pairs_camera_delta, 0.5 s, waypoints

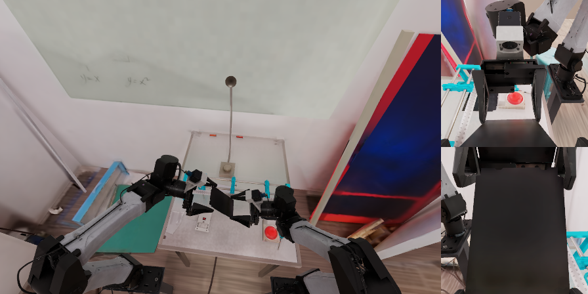R 49 225 703, -100 -1 10, 7 -74 67, 77. L -30 173 652, 95 27 14, -11 73 -68, 95. Camera 883, 2 -65 -76

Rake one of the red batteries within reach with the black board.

R: rotation rx=-0.1 ry=+0.0 rz=+0.0 grip=-14 | L: position x=+8 y=+3 z=+7 rotation rx=+0.5 ry=-1.1 rz=-0.7
